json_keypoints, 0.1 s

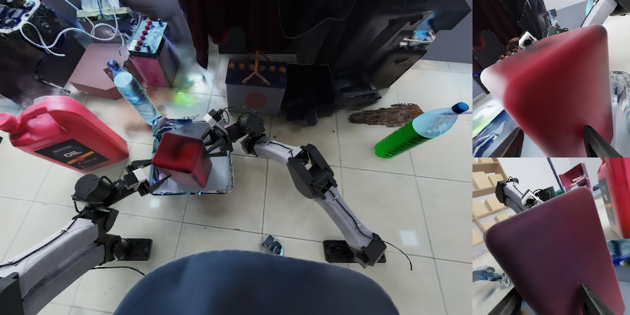R 319 119 163, -55 83 9, 74 54 -40, 60. L 247 241 172, 54 -84 -8, -80 -49 -34, 62. Camera 53 -2 749, 37 1 -93, 1 -100 -1
{"right": {"points": [385.6, 19.4, 152.2, 289.7, 97.3, 179.0, 348.7, 140.2, 146.9]}, "left": {"points": [181.9, 341.6, 182.1, 213.8, 221.2, 158.1, 279.9, 261.2, 185.9]}}

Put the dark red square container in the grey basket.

{"right": {"points": [366.5, 39.2, 142.7, 268.1, 113.4, 170.0, 323.6, 157.8, 136.6]}, "left": {"points": [179.8, 340.0, 187.3, 213.1, 220.8, 161.0, 276.9, 259.0, 190.6]}}
